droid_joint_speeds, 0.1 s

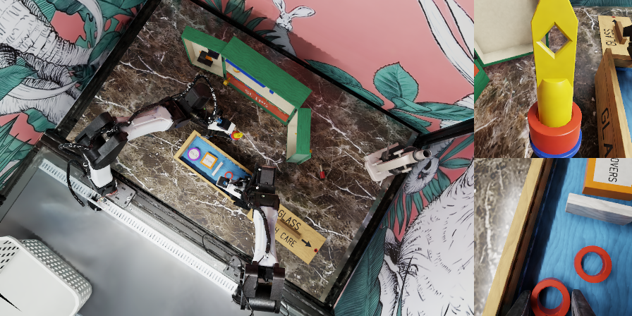R joints 27 94 53 -38 -36 -70, 227 -84 60, -12 58 -80, 98 17 -2, 31. L joints -20 113 66 0 53 41, 376 17 100, 9 -90 -43, -100 -10 0, 15. Camera 203 -116 1229, 10 7 -99, 53 -85 0

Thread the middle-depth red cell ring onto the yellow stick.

[0.00, 0.00, 0.00, 0.00, 0.00, 0.00, 0.74, 0.00, 0.00, 0.00, 0.00, 0.00, 0.00, 1.00]
